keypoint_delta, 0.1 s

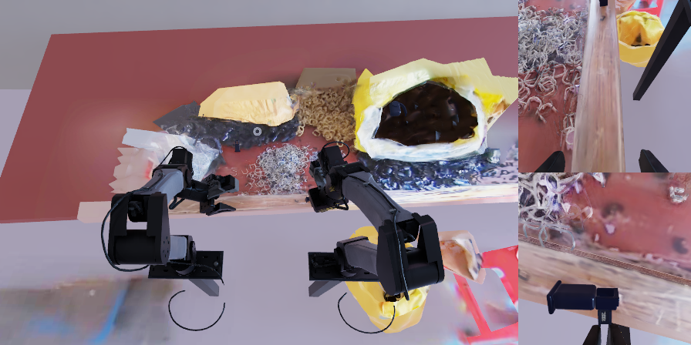R 183 907 353, -11 99 9, 96 8 28, 8. L -87 885 362, 78 62 3, 4 0 -100, 58. Camera 939, 0 89 46, 100 0 0

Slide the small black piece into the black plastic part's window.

R499500502506501501497500498 L500500500500500496500500505
